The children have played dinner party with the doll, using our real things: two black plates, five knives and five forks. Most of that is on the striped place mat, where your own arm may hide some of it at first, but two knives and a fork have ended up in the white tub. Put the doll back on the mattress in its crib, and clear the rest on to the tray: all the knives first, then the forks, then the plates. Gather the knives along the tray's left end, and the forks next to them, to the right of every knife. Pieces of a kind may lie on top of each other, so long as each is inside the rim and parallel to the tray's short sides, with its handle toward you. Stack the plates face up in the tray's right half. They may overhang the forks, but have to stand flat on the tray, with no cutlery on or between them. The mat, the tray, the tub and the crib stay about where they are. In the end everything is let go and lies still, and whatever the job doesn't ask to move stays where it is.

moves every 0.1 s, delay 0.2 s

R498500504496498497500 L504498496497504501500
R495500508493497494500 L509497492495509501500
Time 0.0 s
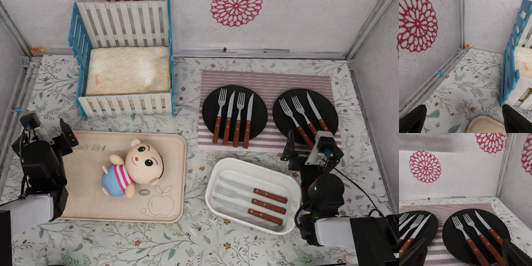C563 R577678342513505599599498487092 L399683350458526587591504542092

R491499514488494491492 L515493487492515503500
R488499517485492488492 L519492483489519503500
R487505517480491485490 L523496480486522504500
R486512514476490484494 L526502478483524504500
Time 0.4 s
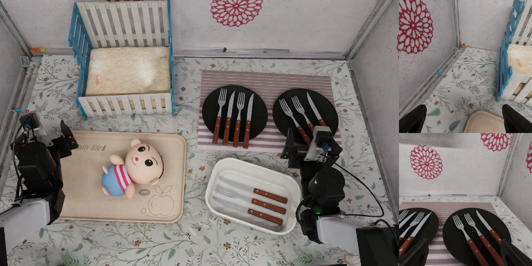C563 R576676345511510599599493490087 L401680348465529589593507535092

R486516510474489483491 L528506478481525505500
R485516507474487483494 L528505478480526505500
R485515502475486484492 L529500479481527504500
R484513499475485485494 L529497478482527504500
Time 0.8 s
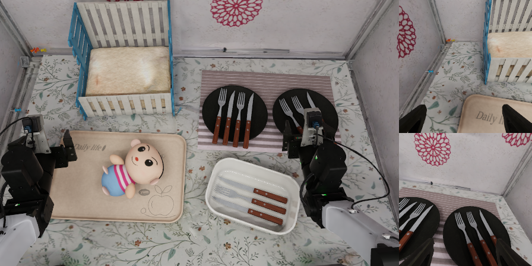C563 R573675351506527596598478500076 L407678341482539590598514514092

R484511494476484485491 L530498477482527504500
R484508491477483486494 L530500475482527504500
R484508487477482487491 L530507475482526504500
R484508483477482488494 L529512476482526505500
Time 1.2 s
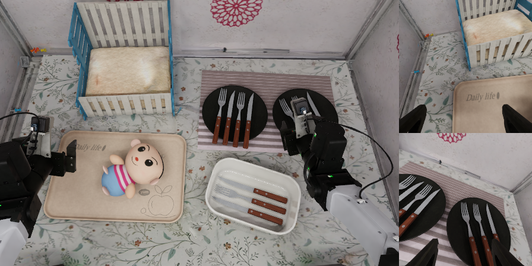C563 R570677353499547588593467518065 L414675336501553585598518488092

R484509479477481488491 L529517476482525505500
R484511476476481489494 L529519477483525505500
R484512472475480490491 L529519477483526504500
R485512468475479491494 L530516476484526504500
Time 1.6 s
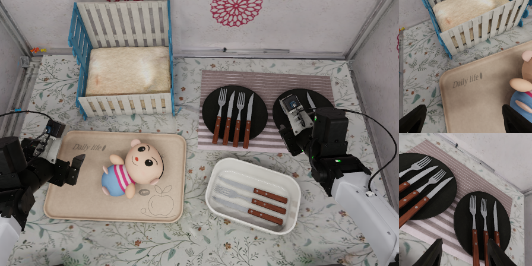C563 R566677351493563577584462539055 L421679329515567572591519463092

R486512463475479492491 L529513475485526503500
R486511459475478493494 L529510473486527502500
R486510455475478494490 L527508472486527501500
R486508452476478496493 L527507471487527500500
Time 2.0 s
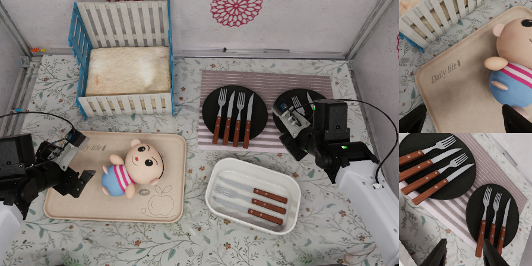C563 R563677345488577563574465557046 L427684324525578557581516443092

R485508448476478497491 L525505472488524499500
R485509445476477498494 L523503472489522498500
R482515446477478497494 L518500477491517497500
R480519450478481497500 L515498482493514497500
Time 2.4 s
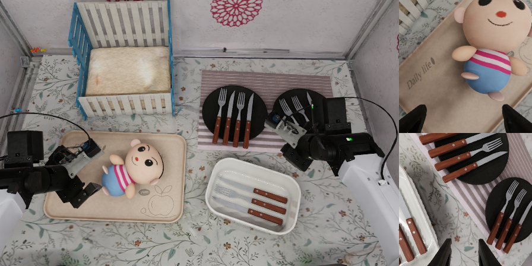C563 R560679335483588544560474576034 L433687317534586539564509424092

R481520457482484497500 L512497487495510497500
R484522464484488498500 L510496491497507497500
R488522469487491498500 L508495493498505496500
R489521474488493498500 L507495495498503496500
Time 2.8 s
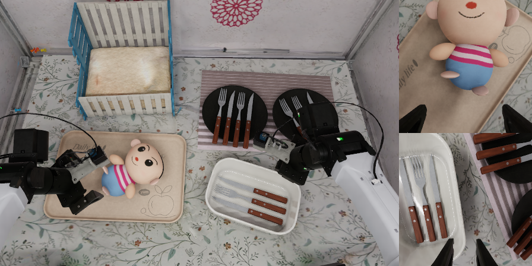C563 R554683322480595523543487589029 L436689312538588527553503415092

R491518478490494498500 L507495496499503496500
R493515481491495498500 L507495497499502496500
R496512484493497498500 L506495498499502497500
R497511486494498498500 L504497498
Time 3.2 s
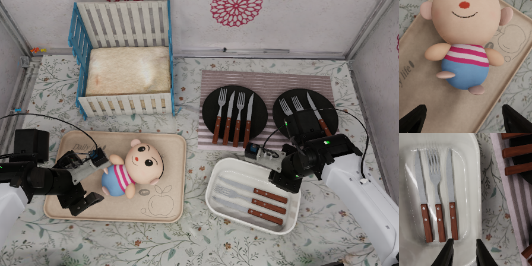C563 R551688317480597515537493593029 L437688311539588526551502414092

R497511486494498498500 L503499499
R497512487494498498500
R497512487494498498500
R498512487494499498500
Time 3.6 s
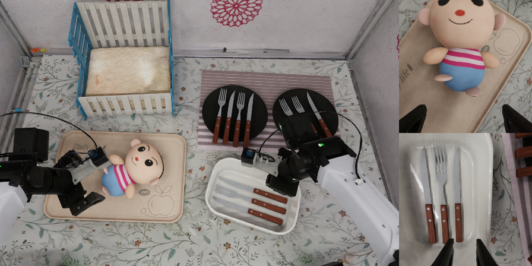C563 R549690315481597512534495594029 L438687310542587525550500414092

R499509489494499498500
R500507490495500498500
R501506491495500498500
R501505491495500498500
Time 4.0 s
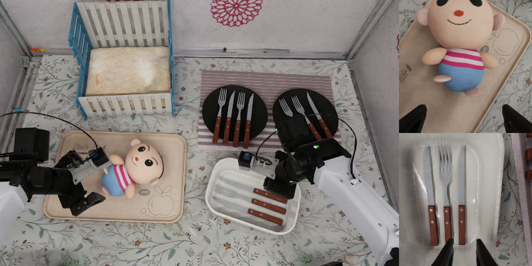C563 R548692313481598510533496594029 L439687310542587524550500413092

R501505491495500498500
R501504491495500498500
R501503493496500499500
R501502494497500499500
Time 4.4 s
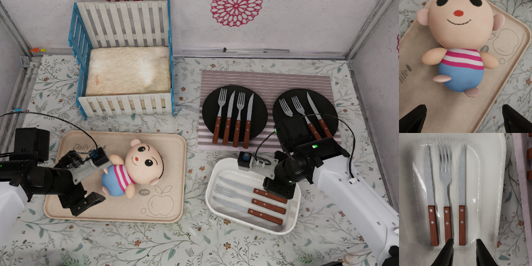C563 R548692313482598509532497595029 L439687310542587524550500413092

R501502495
R501501497
R501501498
hold
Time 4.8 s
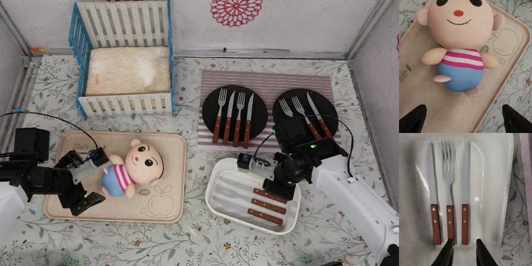C563 R548693312482598507532499595029 L439687310542587524550500413092

hold
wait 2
L504509506500503500500
L509517512500506500500
L513526514500505500500
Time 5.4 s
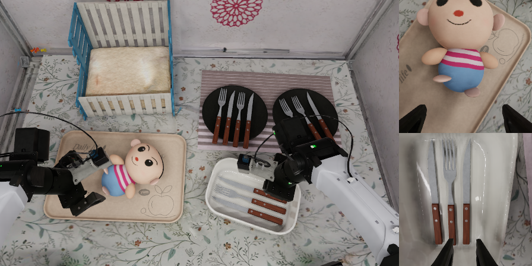C563 R548693311483598506532500595029 L439687310542587524550500413092

L514528513501504500500
L509520510503502500500
L507516510503500500500
L506514510503498500500
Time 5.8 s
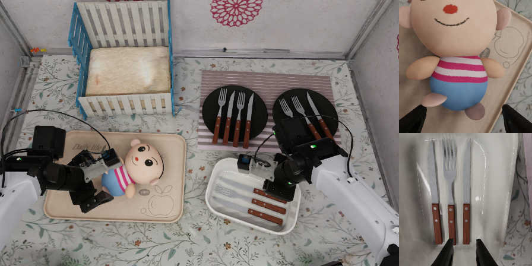C563 R548693311483598506532500595029 L443695313544588519544498410092

L507516508
L505515506
L502510506
L501508505
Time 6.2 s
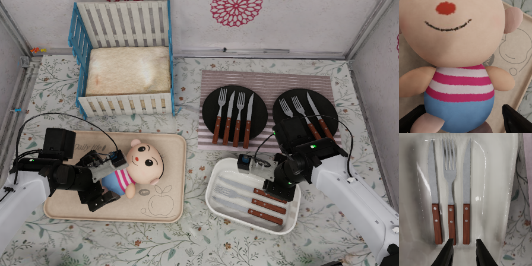C563 R548693311483598506532500595029 L446699315544587520543499410092

L501508504
L501511503
L501512502
L501512502
